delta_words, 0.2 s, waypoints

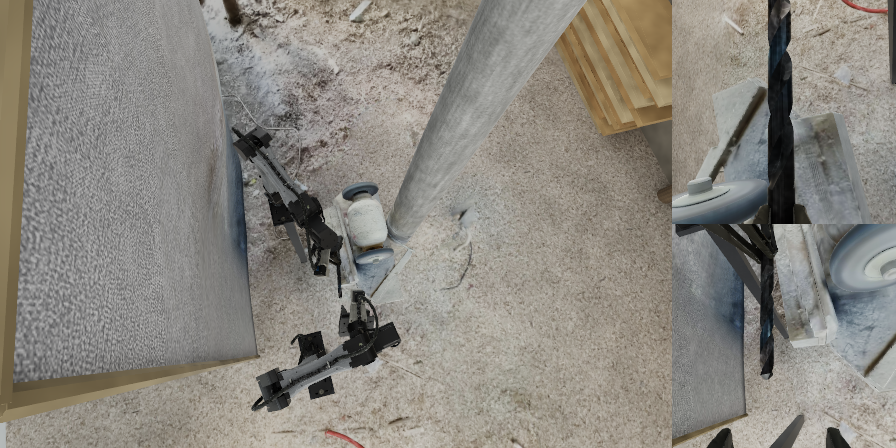R 46 1257 90, -18 74 65, 98 18 7, 45. L 6 1319 246, 41 76 -50, -88 47 0, 12. Camera 2701, 0 96 27, 100 0 0

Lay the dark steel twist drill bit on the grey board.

R left 3 up 1 near 1 tipleft 1 close 1 L right 11 up 18 near 7 tipnear 3 ccw 2 tipright 4 close 12
